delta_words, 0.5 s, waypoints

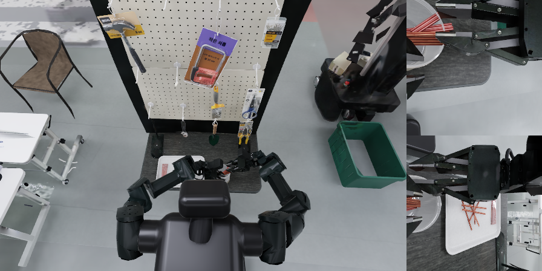R 125 1264 630, -82 58 3, 3 -1 100, 24. L 86 1302 582, 70 71 -3, -4 1 -100, 20. Camera 1394, -2 83 56, 100 2 0

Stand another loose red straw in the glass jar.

R right 14 up 56 near 10 tipaway 1 cw 1 tipleft 15 close 1 L left 35 up 38 near 5 ccw 1 open 4
